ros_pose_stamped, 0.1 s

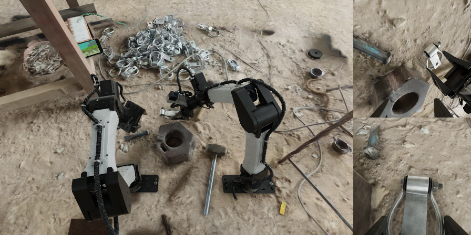R 312 74 53, -6 80 -60, 100 8 0, 66. L 214 196 152, 37 -38 -85, 73 -45 52, 50. Camera -179 47 816, 52 1 -86, 1 -100 -1
right_pose: {position: {x: 0.3124, y: 0.0735, z: 0.0534}, orientation: {x: -0.607, y: -0.658, z: -0.304, w: 0.326}}
right_gripper: {position: 0.0660}
left_pose: {position: {x: 0.2144, y: 0.1957, z: 0.1518}, orientation: {x: 0.849, y: 0.452, z: 0.075, w: 0.264}}
left_gripper: {position: 0.0502}

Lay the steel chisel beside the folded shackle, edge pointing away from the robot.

right_pose: {position: {x: 0.3117, y: 0.0732, z: 0.0534}, orientation: {x: -0.600, y: -0.656, z: -0.305, w: 0.341}}
right_gripper: {position: 0.0253}
left_pose: {position: {x: 0.2121, y: 0.2223, z: 0.1169}, orientation: {x: 0.757, y: 0.629, z: 0.050, w: 0.170}}
left_gripper: {position: 0.0507}
